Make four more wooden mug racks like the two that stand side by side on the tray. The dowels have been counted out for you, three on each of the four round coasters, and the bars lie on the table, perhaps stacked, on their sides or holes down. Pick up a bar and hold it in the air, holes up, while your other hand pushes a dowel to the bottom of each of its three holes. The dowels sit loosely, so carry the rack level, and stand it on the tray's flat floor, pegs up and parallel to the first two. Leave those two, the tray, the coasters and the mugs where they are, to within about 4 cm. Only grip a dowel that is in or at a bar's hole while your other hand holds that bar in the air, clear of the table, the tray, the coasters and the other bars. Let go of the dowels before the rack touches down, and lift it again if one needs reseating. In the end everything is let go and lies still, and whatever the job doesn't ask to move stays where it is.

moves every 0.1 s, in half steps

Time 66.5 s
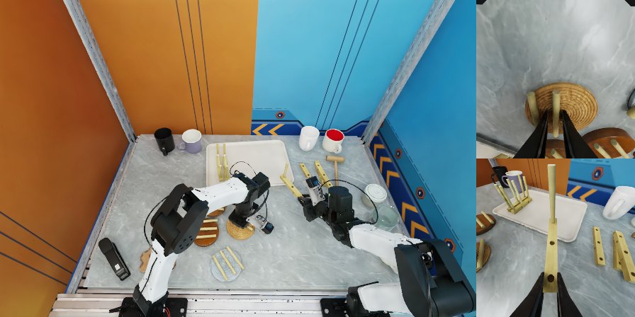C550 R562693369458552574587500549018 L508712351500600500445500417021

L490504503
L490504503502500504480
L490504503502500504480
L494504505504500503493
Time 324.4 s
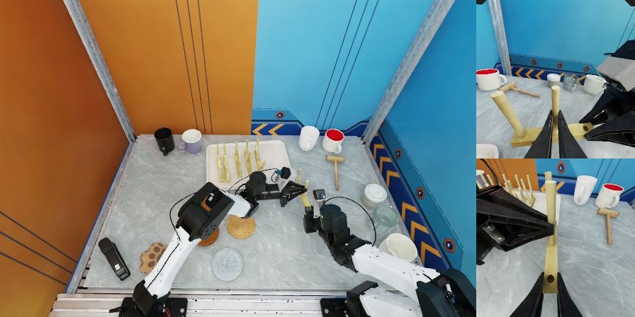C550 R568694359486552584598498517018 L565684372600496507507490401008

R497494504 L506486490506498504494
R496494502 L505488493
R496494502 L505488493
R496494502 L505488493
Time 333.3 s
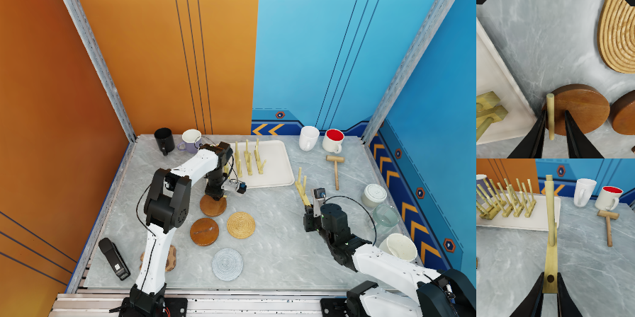C550 R568692359486551585598499517018 L483710379501600497482497402028

L502502508
L502502508
L502502508
L502502508
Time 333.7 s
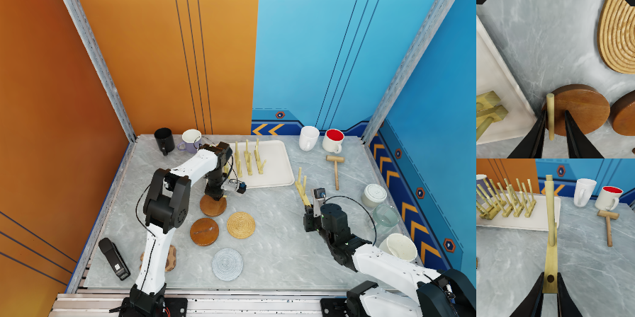C550 R568692359486551585598499517018 L483710379502600497483498402028

L502502508503500496472
L502502508503500496472
L500502504501500497489
L498502501499500498494
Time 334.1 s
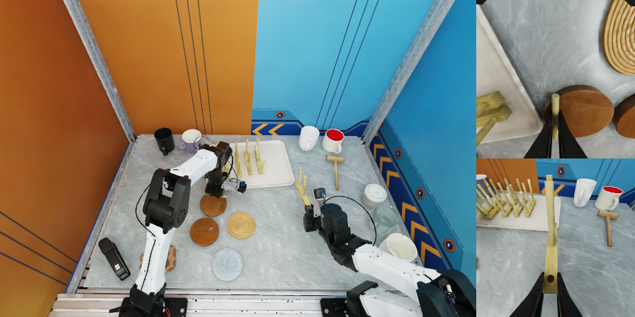C550 R568692359486551585598499517018 L484710381503600499482500402008

L498502501500500500494
L499502503500500500494
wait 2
L513472498495496485494
L525442496489492470494
L549426491483488457494
L568414484482486451494
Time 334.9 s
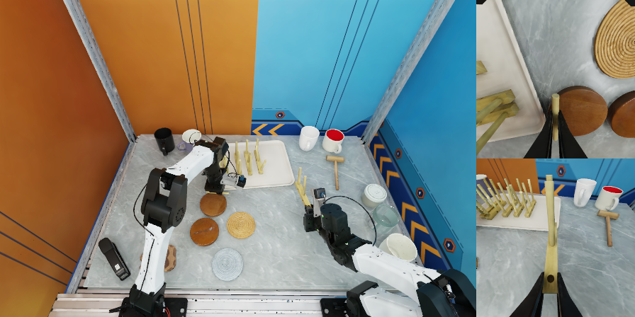C550 R568692359486551585598499517018 L487705382517598496486499401008

L584422471477486449494
L590432461475486450494
L572444469479490463494
L575444471481488462494
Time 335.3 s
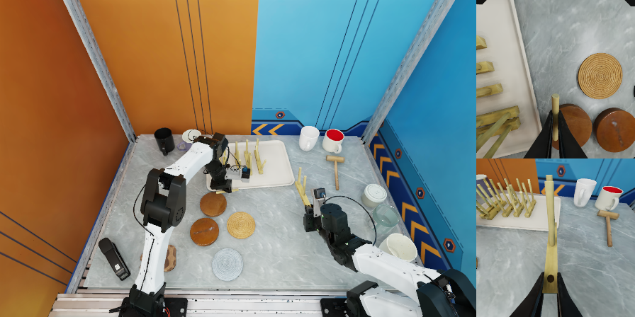C550 R568692359486551585598499517018 L497699379539592489491492401008

L583438474481488458494
L572444478485490465494
L580440480487490462494
L587434481486488458494
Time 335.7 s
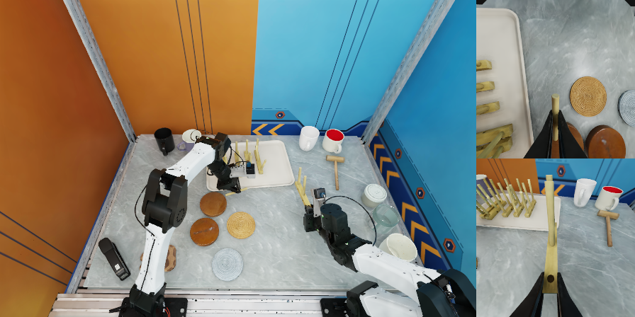C550 R568692359486551585598499517018 L506695377554583484494485401008

L572440484489490465494
L577434479487490462494
L583428478487488457494
L570430483491490464494
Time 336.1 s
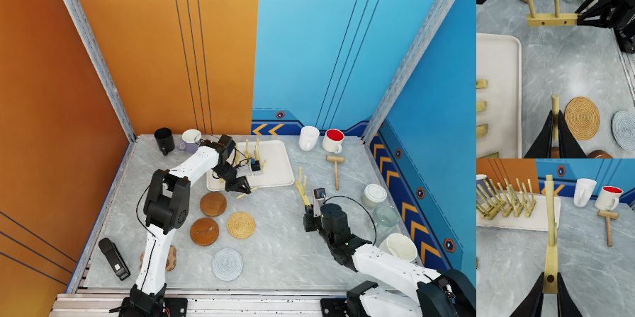C550 R568692359486551585598499517018 L516692374567572481497477403008

L579418483493490459494
L587408486492488453494
L570418487495490460494
L579412487494490456494
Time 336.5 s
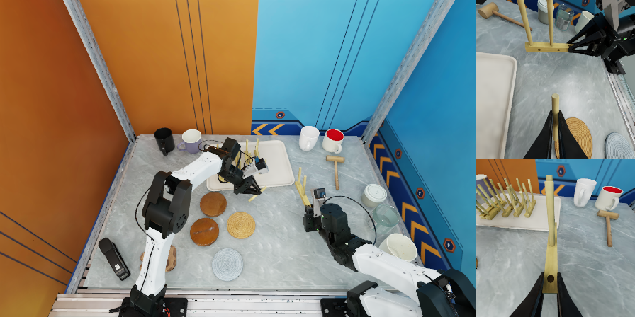C550 R568692359486551585598499517018 L525688371579558481499470404008

L585408491494490452494
L572416491495492460494
L579408492495492455494
L584398494495490451494
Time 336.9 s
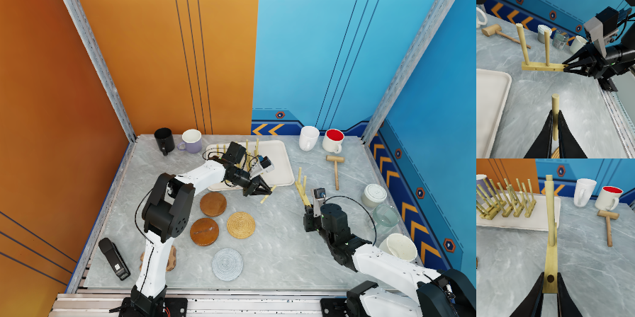C550 R568692359486551585598499517018 L533685370587546482499465407008

L569406495499492458494
L576404495499490453494
L580400498499488449494
L581412497495486442494
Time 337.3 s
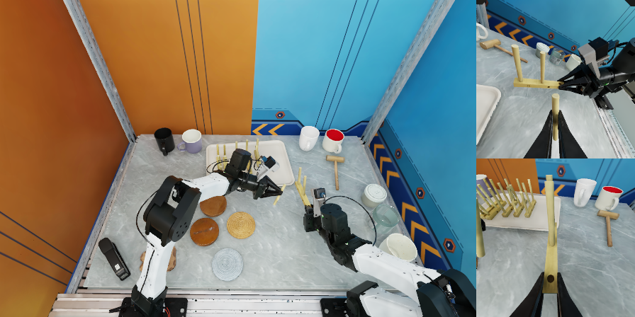C550 R568692359486551585598499517018 L544681367595526485498457410008

L584416498495486437494
L577436506496484439494
L563456509494484447494
L543454510496484457494
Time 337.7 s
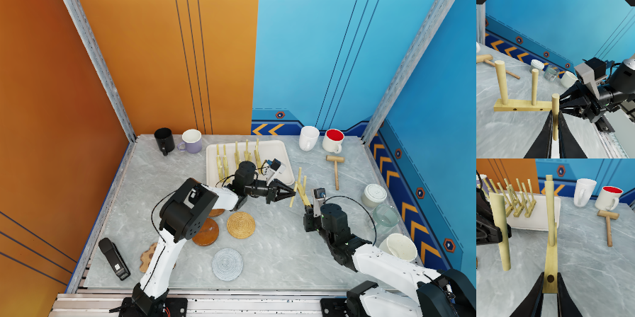C550 R568692359486551585598499517018 L554680366599505488492452413008

L534446510502486463494
L529442508505488470494
L530452507505490475494
L528462506504490480494
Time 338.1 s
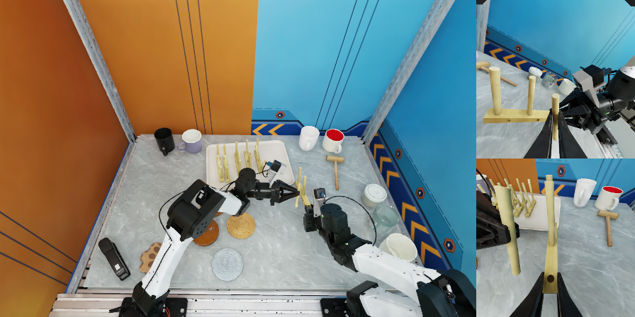C550 R568692359486551585598499517018 L557679366599495491490451413008

L529464508505492484494
L529464508506492486494
L531464509507492487494
L530468507507492487494
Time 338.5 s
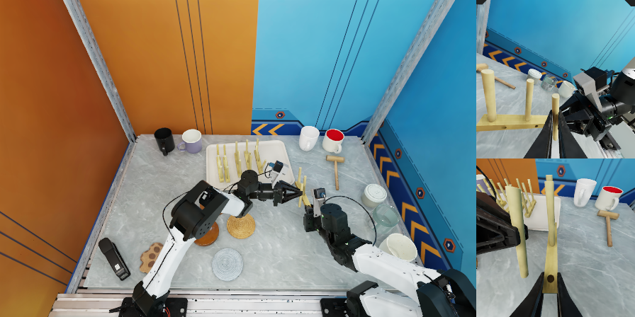C550 R568692359486551585598499517018 L560678365599493492489451413008

L525470505506494490494
L520470508506494490494
L514468511506494490494
L514468511506492490494
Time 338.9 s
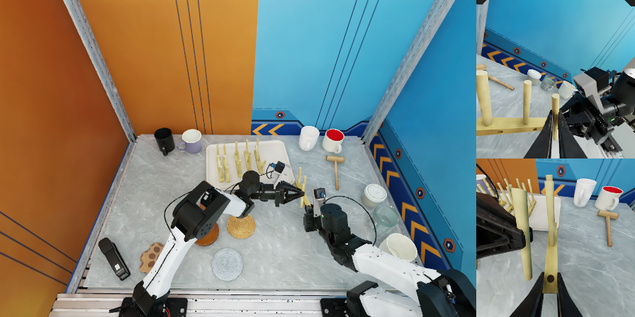C550 R568692359486551585598499517018 L561678365599492492489452413008

L513470509504492491494
L513470509504494491494
L513472507504494491494
L507480505504496494494
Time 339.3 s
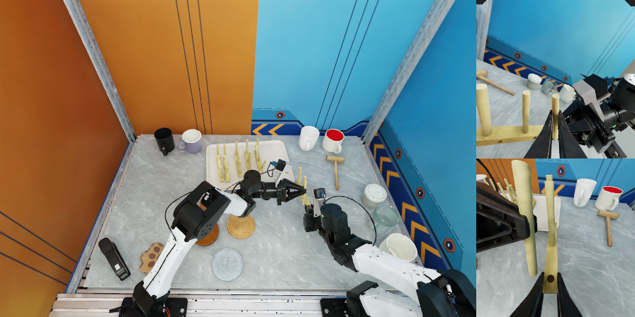C550 R568692359486551585598499517018 L562676366599490494490453412008

L504492503
hold
hold
hold
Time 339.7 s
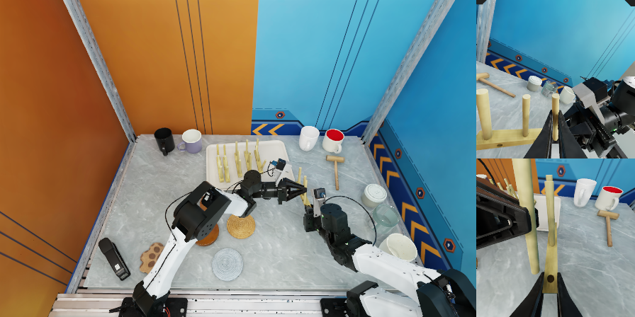C550 R568692359486551585598499517018 L562675367599488495490454412008

hold
L506502499
L511502499498500496494
L520502495
L525506492
L520504486
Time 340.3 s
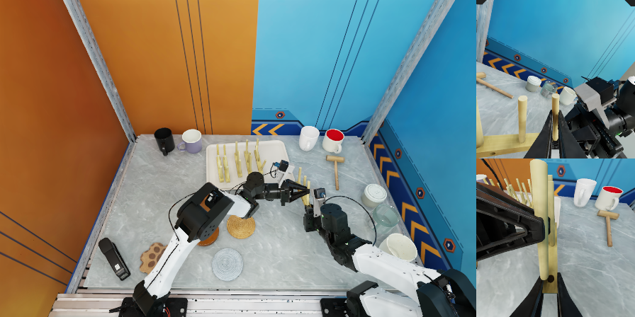C550 R568692359486551585598499517018 L565676366599487495489453412008

L511502486
L502504490
L497510495
L496516497
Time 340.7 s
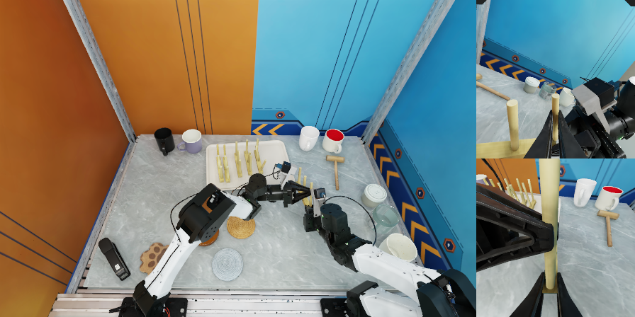C550 R568692359486551585598499517018 L567675364599486495489454412008

L496526496
L497536495
L496538493
L496532493
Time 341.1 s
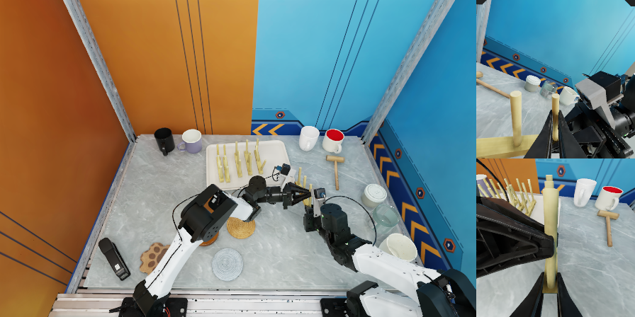C550 R568692359486551585598499517018 L567678364599486495489454412008

L496526493
L496528493
L497528495496500506494
L497528495496502506494
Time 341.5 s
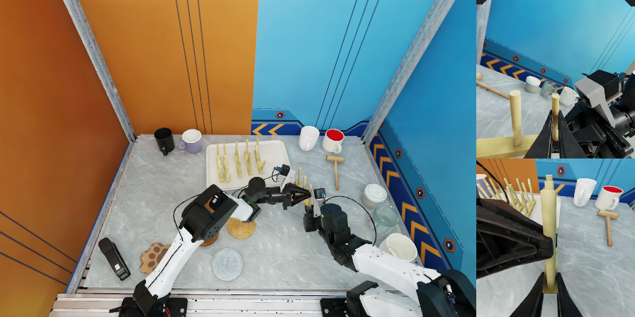C550 R568692359486551585598499517018 L567678364599484495489456411008

L498528496495502507494
L499528498495500507494
L497526499495502507494
L496526502495502507494
L496526504495502507494
L494526505495502507494
L494526505495502507494
L494526505495502507494
L495526507495502507494
L493526508495502507494
L493526508495502507494
L493526508495500507494
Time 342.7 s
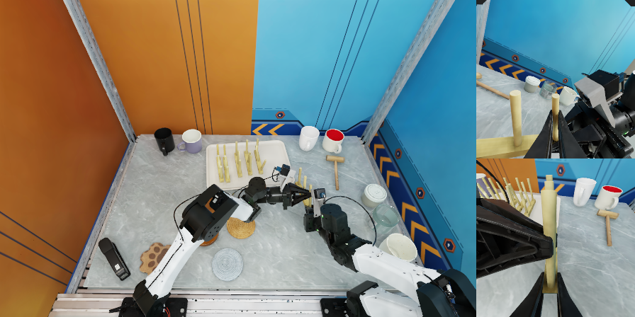C550 R568693359486551585599499517018 L567678364599484495488455411008

L492526506495500507494
L493526508495500507494
L493526508495500507494
L492524506496500506494
L495522503496502506494
L497518499496502506494
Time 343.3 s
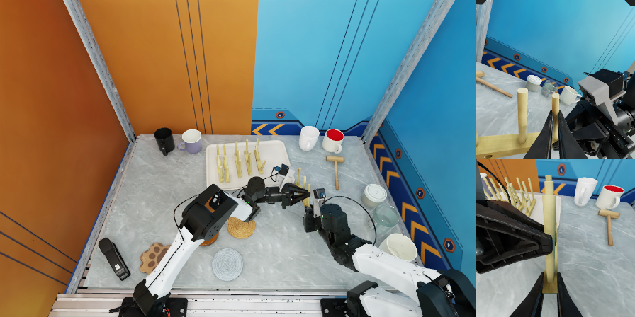C550 R568693359485551585598499518018 L566679365599485495489455412008

L498514501
L498514501
R504496503 L498514501
R504496503 L498512501
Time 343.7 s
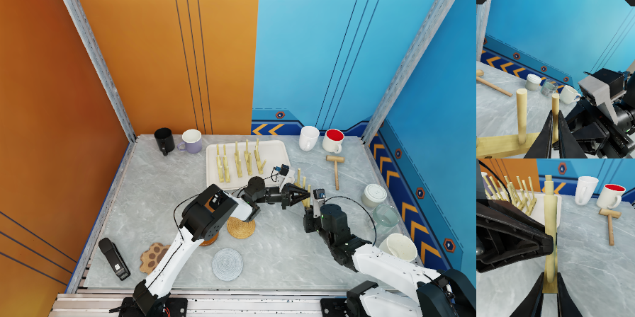C550 R567693359485552584598499518018 L566680365599486494488454412008

R502494504 L496510502
R502494504 L497510504
R502494504 L497508504
R502492504 L497508504
R502492504 L500504500503498501494
R502494504 L504504498507498501494
R502494504 L507502492518498504494
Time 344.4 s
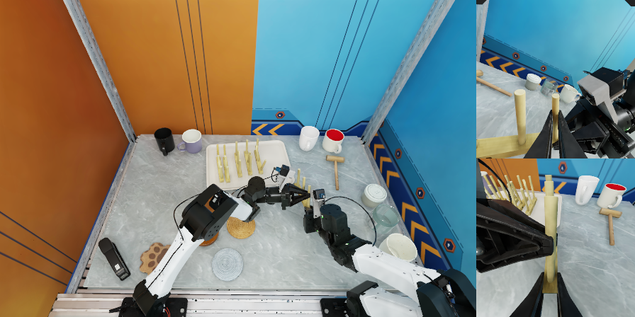C550 R567693358485552584598499518018 L566680364599486493488456411008

R502494504 L509498487528498506494
R503492505 L511496481533498508494
R500492504 L508496480534496510494
R500492504 L508496485526498507494
